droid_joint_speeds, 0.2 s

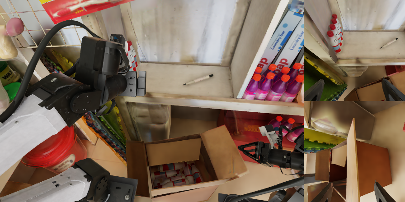R joints -38 142 49 -23 -58 -51, 252 -242 375, 34 81 -47, 18 -55 -82, 64. L joints -24 47 43 -33 -19 -12, 275 172 706, 84 0 -55, -1 -100 -1, 92. Camera -85 1 1038, 63 19 -75, 18 -98 -10

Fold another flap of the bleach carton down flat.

[0.00, 0.01, 0.00, 0.01, -0.02, 0.01, 0.30, 0.00, 0.00, 0.00, 0.00, 0.00, 0.00, 0.00]
